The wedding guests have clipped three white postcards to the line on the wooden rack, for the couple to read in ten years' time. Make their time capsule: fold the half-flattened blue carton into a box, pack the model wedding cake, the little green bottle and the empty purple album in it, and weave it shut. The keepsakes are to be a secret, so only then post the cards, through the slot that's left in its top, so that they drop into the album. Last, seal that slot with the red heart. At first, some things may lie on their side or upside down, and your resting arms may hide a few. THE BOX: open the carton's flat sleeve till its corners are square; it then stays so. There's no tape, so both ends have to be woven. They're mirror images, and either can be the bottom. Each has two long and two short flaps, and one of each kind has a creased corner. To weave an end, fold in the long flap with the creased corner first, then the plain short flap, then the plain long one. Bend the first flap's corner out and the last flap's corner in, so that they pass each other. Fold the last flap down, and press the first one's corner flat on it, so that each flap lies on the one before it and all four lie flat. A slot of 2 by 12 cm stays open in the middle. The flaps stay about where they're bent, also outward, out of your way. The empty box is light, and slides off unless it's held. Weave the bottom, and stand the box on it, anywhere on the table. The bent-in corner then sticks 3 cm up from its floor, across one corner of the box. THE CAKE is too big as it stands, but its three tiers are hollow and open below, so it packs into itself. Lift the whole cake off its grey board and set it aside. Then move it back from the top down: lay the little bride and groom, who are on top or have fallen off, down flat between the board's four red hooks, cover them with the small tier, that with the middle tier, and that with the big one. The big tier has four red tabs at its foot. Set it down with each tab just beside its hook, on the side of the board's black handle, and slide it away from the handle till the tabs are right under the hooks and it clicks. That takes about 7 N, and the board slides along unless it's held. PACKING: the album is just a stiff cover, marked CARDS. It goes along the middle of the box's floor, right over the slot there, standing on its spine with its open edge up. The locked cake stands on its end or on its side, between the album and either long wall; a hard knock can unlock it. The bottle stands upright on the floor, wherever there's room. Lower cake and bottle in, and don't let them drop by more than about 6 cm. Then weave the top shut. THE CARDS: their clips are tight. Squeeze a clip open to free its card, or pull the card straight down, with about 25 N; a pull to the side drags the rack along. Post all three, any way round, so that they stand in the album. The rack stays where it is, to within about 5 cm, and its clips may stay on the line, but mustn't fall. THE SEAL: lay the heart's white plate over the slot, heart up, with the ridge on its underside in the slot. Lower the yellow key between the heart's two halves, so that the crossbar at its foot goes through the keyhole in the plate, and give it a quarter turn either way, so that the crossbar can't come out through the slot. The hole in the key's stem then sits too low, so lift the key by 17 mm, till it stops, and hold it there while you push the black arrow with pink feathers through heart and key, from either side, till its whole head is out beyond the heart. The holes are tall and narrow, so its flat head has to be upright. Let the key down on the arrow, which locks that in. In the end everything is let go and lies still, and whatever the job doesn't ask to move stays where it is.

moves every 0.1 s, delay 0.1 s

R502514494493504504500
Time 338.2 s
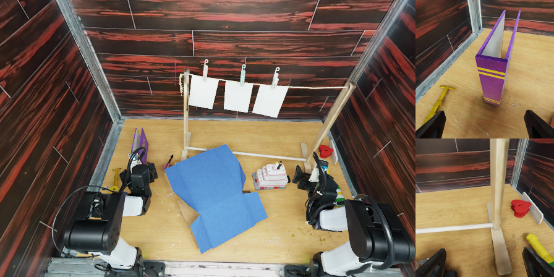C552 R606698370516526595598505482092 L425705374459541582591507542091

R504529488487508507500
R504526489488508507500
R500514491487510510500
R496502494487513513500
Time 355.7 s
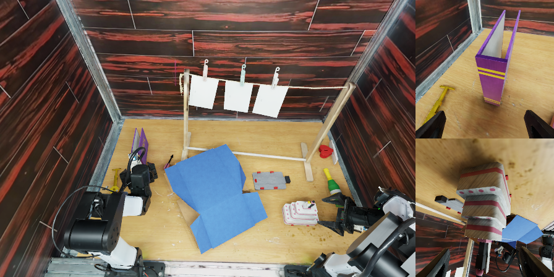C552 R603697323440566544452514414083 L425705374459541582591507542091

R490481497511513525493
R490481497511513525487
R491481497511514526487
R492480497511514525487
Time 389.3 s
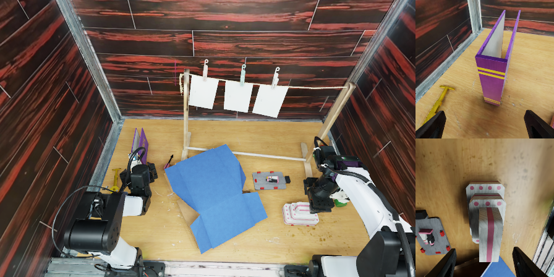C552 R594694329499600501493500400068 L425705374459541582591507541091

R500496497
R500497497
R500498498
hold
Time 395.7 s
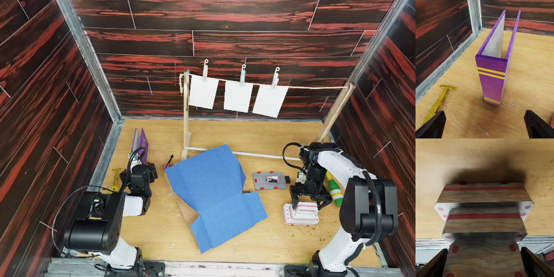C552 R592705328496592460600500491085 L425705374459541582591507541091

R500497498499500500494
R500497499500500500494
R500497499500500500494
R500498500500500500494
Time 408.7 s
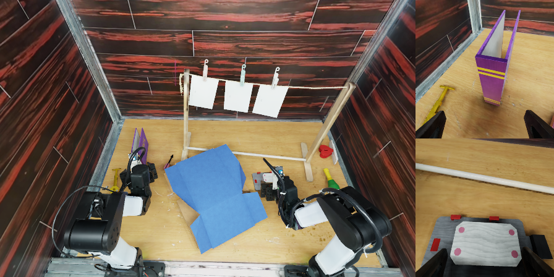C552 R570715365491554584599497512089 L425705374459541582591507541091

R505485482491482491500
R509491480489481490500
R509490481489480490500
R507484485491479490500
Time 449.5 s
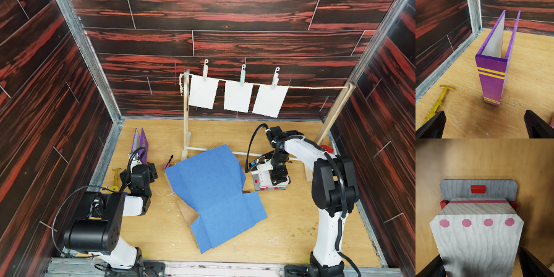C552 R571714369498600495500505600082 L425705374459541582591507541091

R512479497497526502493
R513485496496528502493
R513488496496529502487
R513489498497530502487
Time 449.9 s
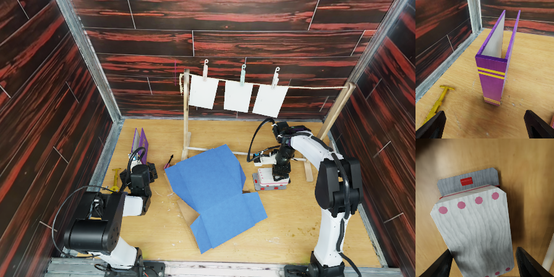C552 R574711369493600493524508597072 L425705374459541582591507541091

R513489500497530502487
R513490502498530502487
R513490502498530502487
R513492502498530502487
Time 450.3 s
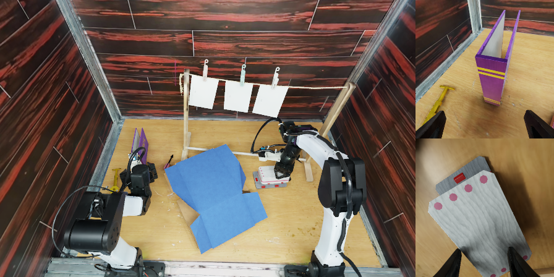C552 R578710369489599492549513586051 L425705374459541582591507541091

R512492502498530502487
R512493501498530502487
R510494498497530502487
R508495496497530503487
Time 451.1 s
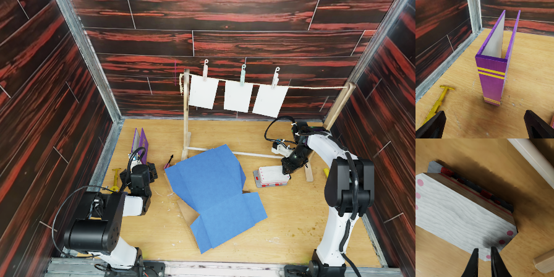C552 R584711370481598496586519547011 L425705374459541582591507541091

R509495494496529503493
R509495494496528504495
R510495494496526504500
R511495495496525503500
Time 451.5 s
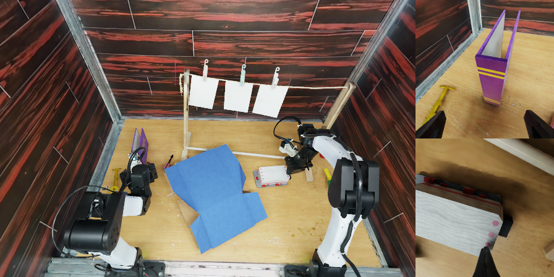C552 R588712370477597499595523523000 L425705374459541582591507541091

R509498497498519502500
R506500499499514502500
R504501500500509501500
R502499500501506501500
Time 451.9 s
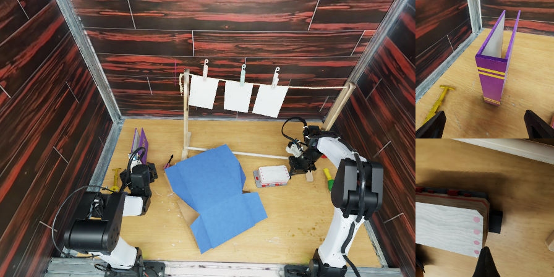C552 R590713370475597501596525508000 L425705374459541582591507541091

R501501496499505500500
R500502492498504500500
R500502491497503500500
R500500492497502500500
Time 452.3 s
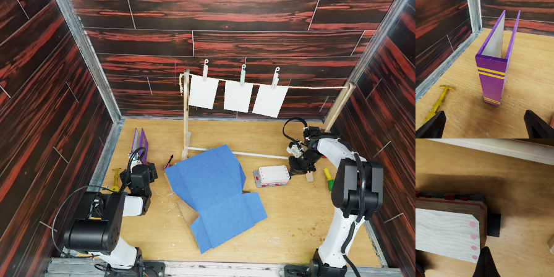C552 R590715370474597501596526506000 L425705374459541582591507541091

R501498494
R501497494
R501497495
R501497494
R501497495
R501497496
R501497496
R500497496
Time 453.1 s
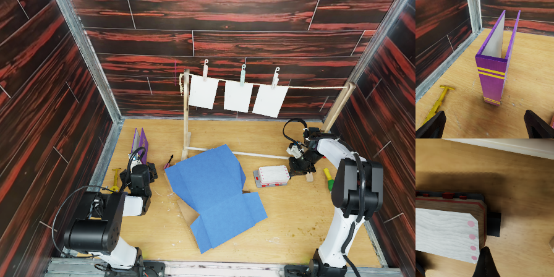C552 R590715370474597501596526504000 L425705374459541582591507541091

R500498497
R500498498
hold
hold
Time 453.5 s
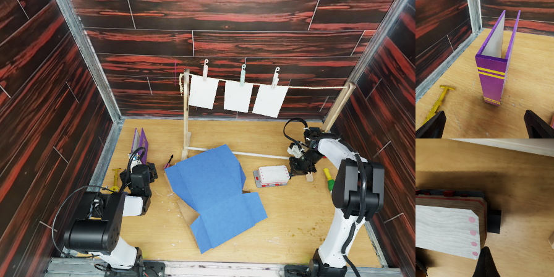C552 R590714369474597501597526504000 L425705374459541582591507541091

hold
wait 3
R503508506500498498500
R506516511499496497500
R501518512499495497500
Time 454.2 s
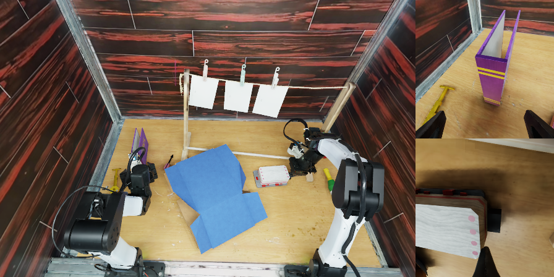C552 R591714369475597500597525504000 L425705374459541582591507541091

R495521511498494498500
R491518504498495498500
R488513500498497499500
R487510500
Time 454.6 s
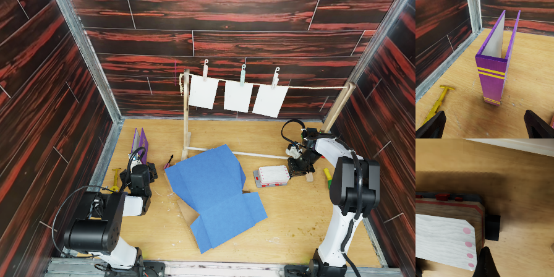C552 R589717370476597498597524506000 L425705374459541582591507541091

R487511499
R490510500
R491508501
R493513501
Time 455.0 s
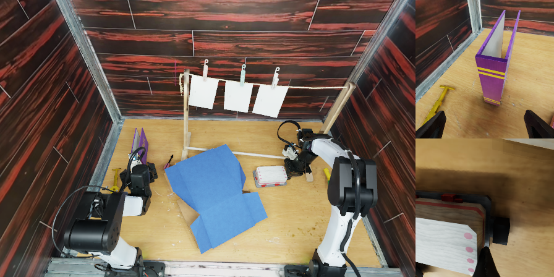C552 R587718369476597497597524507000 L425705374459541582591507541091

R494518500498499500500
R494519499
R494520500
R494522500497499500500
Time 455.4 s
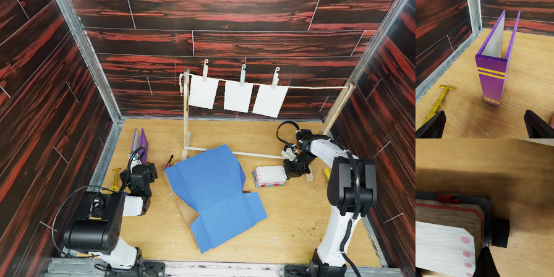C552 R587719369477597498597523506000 L425705374459541582591507541091

R495521500497499500500
R495519500497499500500
R495517499497499501500
R495516499497499501500
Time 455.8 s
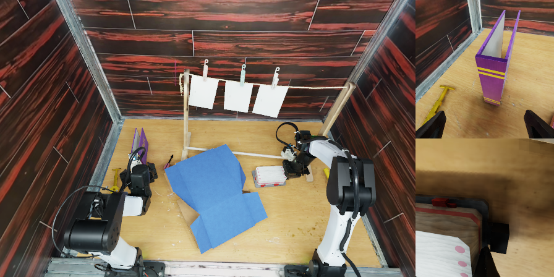C552 R587721369477597498597523506000 L425705374459541582591507541091

R495516499497499501500
R497512500498500501500
R499505501500501502500
R501502501500501502524
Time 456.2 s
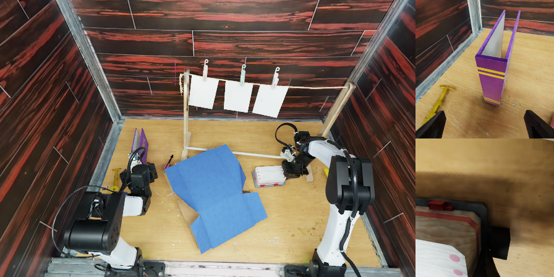C552 R586722370476597497597524506000 L425705374459541582591507541091

R500502501500501502524
R502503500500501500517
R504503500500501499512
R505503500499501498512
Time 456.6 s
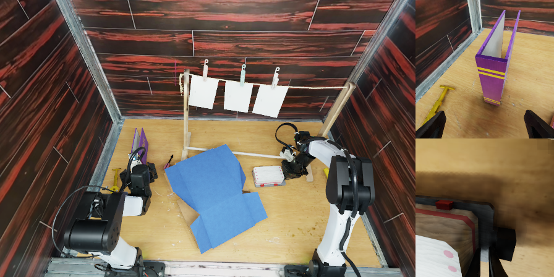C552 R585722370473596497596527506011 L425705374459541582591507541091

R505503500499501498512
R504503500499500498512
R503503500500500499512
R502503500500500499512
R502503500499500499512
R502503499499500499512
R502503500499500499512
R502503500499500499512
R501503499499500499512
R501503500500500499495
R501503500500500499495
R502503500
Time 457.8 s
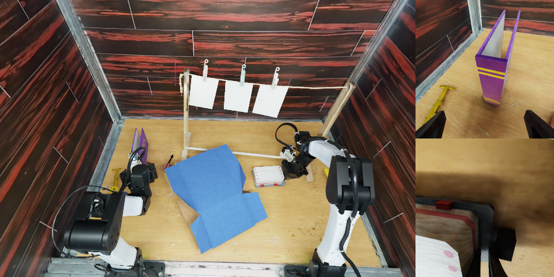C552 R586723370474597497596526506005 L425705374459541582591507541091

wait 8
R501494495497500500500
R502488490495499500500
R505475491496499501500
R507464491496499501500
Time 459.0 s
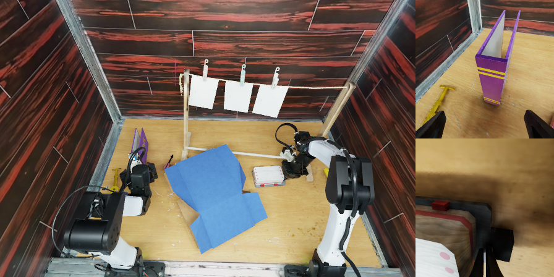C552 R586722368475597495597525505005 L425705374459541582591507541091

R507455498499502501500
R506451504501505501500
R500455506502512500500
R495460507502518500500
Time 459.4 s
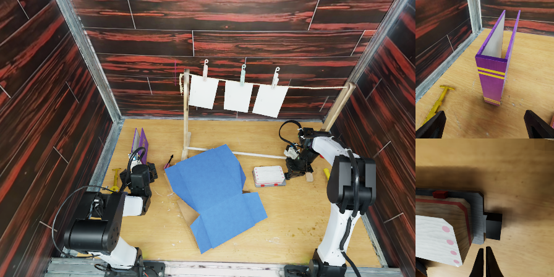C552 R589715369477597493597523500005 L425705374459541582591507541091

R491466505501522500505
R489468504500525500505
R487468505501526500521
R485469505501526501518
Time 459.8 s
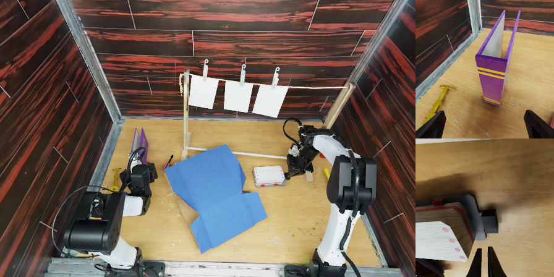C552 R589715369478597493595520477018 L425705374459541582591507541091

R486469505501527501528
R487468505501527501519
R485469506501527502528
R484469506501527502519
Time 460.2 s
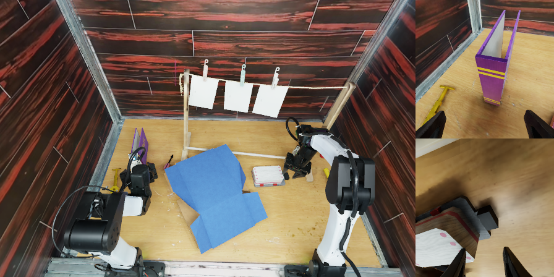C552 R587714369480598493587515452054 L425705374459541582591507541091

R485469506501527502528
R486469506501528502519
R486469506501528502519
R486469505501527502509
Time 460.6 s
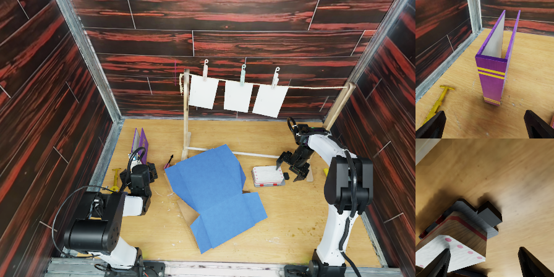C552 R585714370480598494571510431086 L425705374459541582591507541091

R487469506501527503505
R488468506501527503500
R489468507500527503500
R489469507500527503500
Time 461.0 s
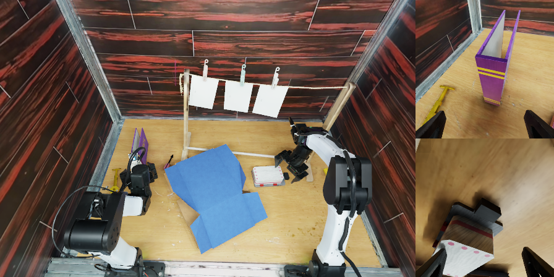C552 R584713370481598495551506414091 L425705374459541582591507541091

R490470507499527503500
R490473505498527503500
R492474505497527503500
R492477505497527503500
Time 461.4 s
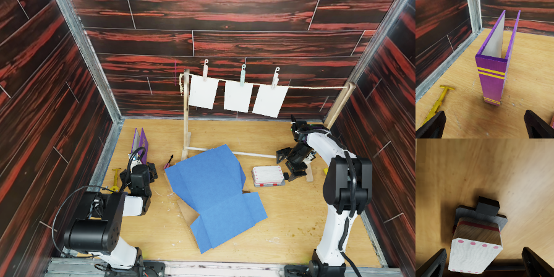C552 R584710372481598497527503404091 L425705374459541582591507541091

R492482506498521504500
R492487507500516504500
R492490508501511504500
R492490509502508504500
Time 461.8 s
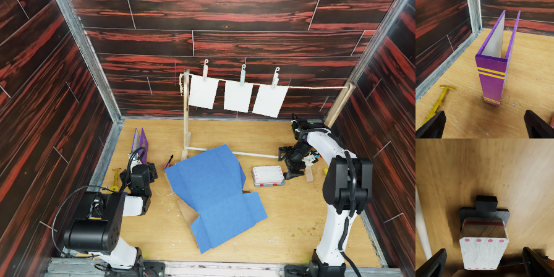C552 R584710374480598498509500400091 L425705374459541582591507541091

R492491506502504503500
R492491503502502503500
R491491500501501503500
R491491499501500504500
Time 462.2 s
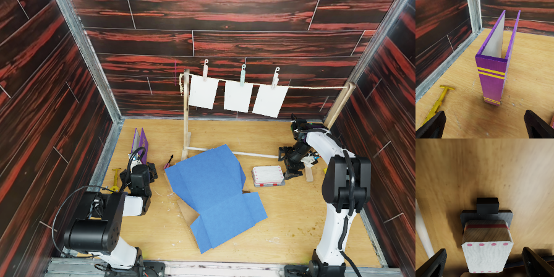C552 R584711374480598499504500400091 L425705374459541582591507541091

R492490499501499504500
R492490499501499503500
R492490499501499503500
R492490499501499503500
R492490499501499503500
R494490499501499503500
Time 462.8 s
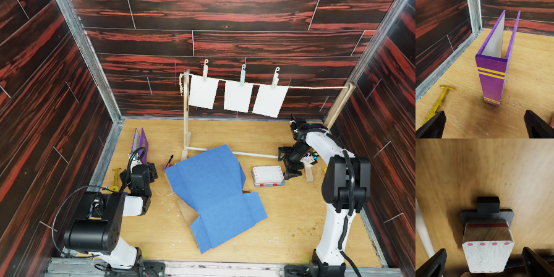C552 R583711374479598499505500400091 L425705374459541582591507541091

R496491499
R498491499
R499492500
R500492501
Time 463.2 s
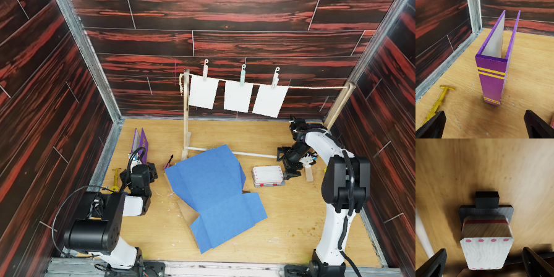C552 R582711374477597498505499400091 L425705374459541582591507541091

R500492502
R500492502
R500493503
R501496502
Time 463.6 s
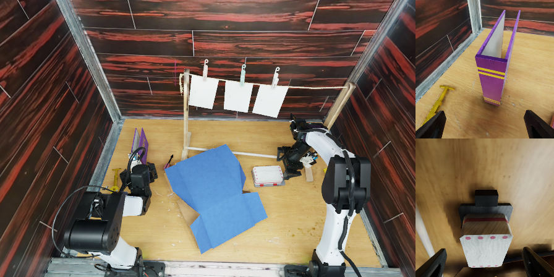C552 R582709374477597499505500400091 L425705374459541582591507541091

hold
hold
hold
R501511498500501502500
R502519497500502503500
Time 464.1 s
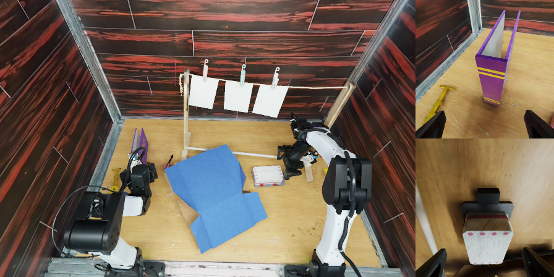C552 R581708374477597500505501400091 L425705374459541582591507541091

R502523496499503504500
R498522498500502503500
R497518502
R496518502501500501500
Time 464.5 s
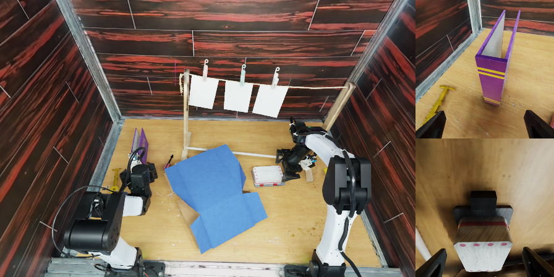C552 R581714373474597499505500400091 L425705374459541582591507541091

R496517501
R496517500
R494518498
R495516498
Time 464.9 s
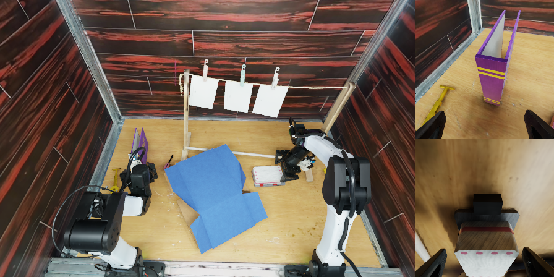C552 R580715373474597501505503400091 L425705374459541582591507541091

R496517498
R498518498
R498518497497501500500
R498517496497501500500
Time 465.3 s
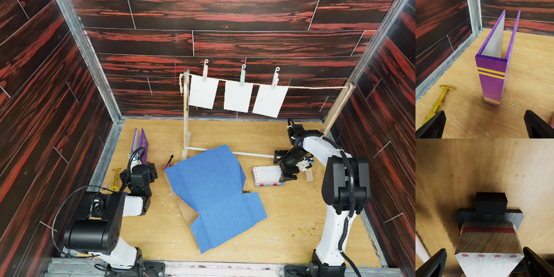C552 R579716374474597502505504400091 L425705374459541582591507541091

R499516496496501500500
R499516495496501500500
R500515495496501500500
R500516495496501500500
R500515495496501500460
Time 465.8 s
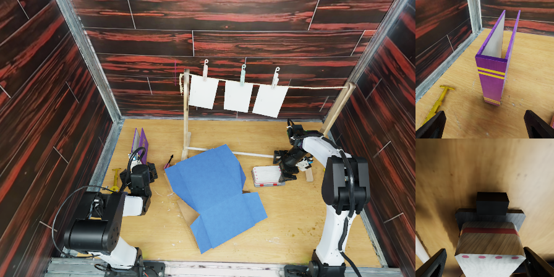C552 R579717374474597502505504400091 L425705374459541582591507541091

R500512496497501500460
R500507498498501500460
R500506499499500500460
R500506499499500500460
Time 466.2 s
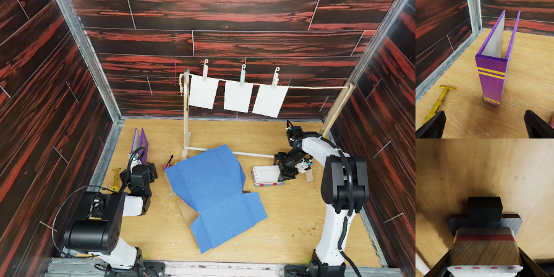C552 R579719373474597501505502400070 L425705374459541582591507541091

R500506499499500500460
R500506498
R500506498
R500506497
R500506497
R500506497
R500506497
R500506497
R500506497
R500499493496500500490
R501493489494500499490
R504482491498498495490
R508470493501496491490
R509460494506492486490
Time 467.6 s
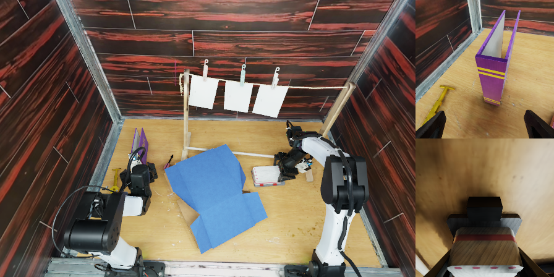C552 R579718373475597500505501400070 L425705374459541582591507541091

R512450494510490481490
R514444495514488478490
R514442497518487478490
R514447497519487477490
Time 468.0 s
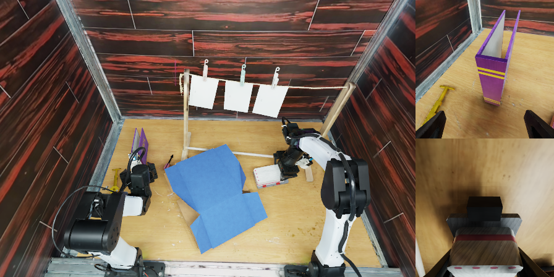C552 R580709371492600505515506401070 L425705374459541582591507541091

R514453497518487477490
R514457500519487477490
R515458503520487477490
R515457504521488476490
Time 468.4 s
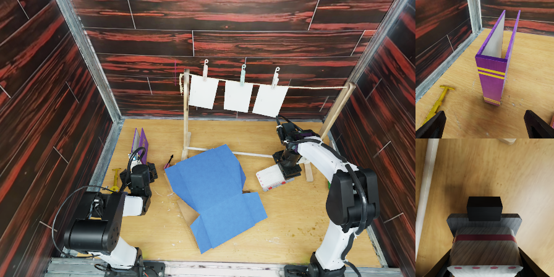C552 R581703367511598514531511405070 L425705374459541582591507541091

R514456506522488476490
R513456507523488476490
R514456507523488477490
R514456508524489477490
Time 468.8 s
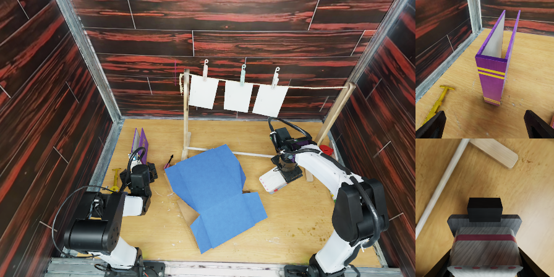C552 R581698365527592529546514412070 L425705374459541582591507541091

R514455510525489477490
R512456510525489476490
R511456510526489476490
R511456511526490477490
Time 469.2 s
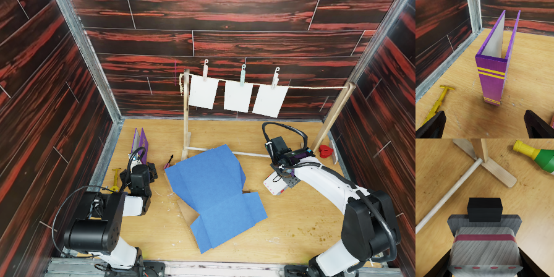C552 R582695363539581544561513422070 L425705374459541582591507541091

R510455511527491477490
R509454512528491478490
R508454511529491478490
R507454511529491479490
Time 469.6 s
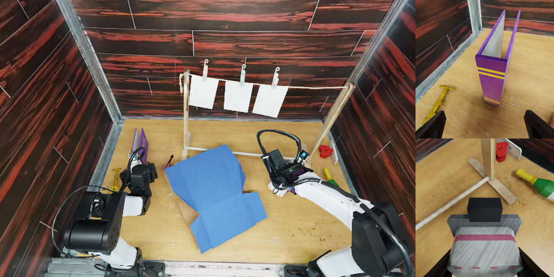C552 R583694361546565560574509433070 L425705374459541582591507541091

R506453512530492480490
R504451512532492481490
R503450511534493482490
R503458508530496487490
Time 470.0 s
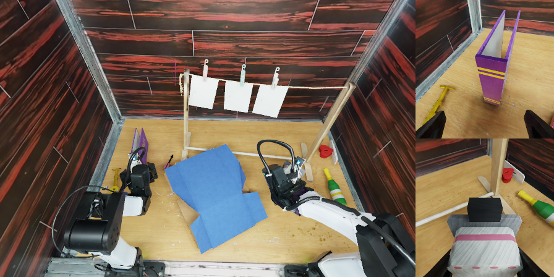C552 R584694360547545576585501447070 L425705374459541582591507541091

R503462507526499492490
R503465506523501497490
R503467506520502500490
R503472505515503500490
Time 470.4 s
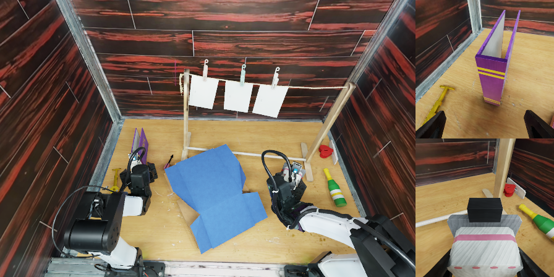C552 R585695359546532583588498452070 L425705374459541582591507541091

R503475505512504501490
R503478504510504501490
R504481502508504501490
R505483501508504500490
